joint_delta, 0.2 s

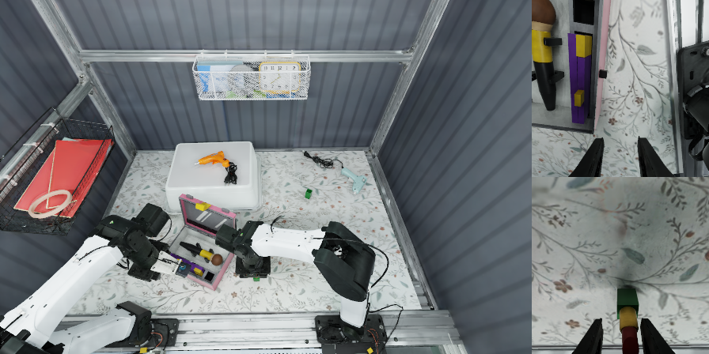R joints 62 105 71 -58 -1 62, 149 -22 48, -2 0 -100, -1 -100 0, 32. L joints -22 62 53 -81 -1 84, 136 249 130, 2 -2 -100, -96 28 -2, 30. Camera -133 -60 867, 64 0 -77, -2 -100 -1

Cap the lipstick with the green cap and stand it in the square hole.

R499479507471500500499 L500500500500500500501
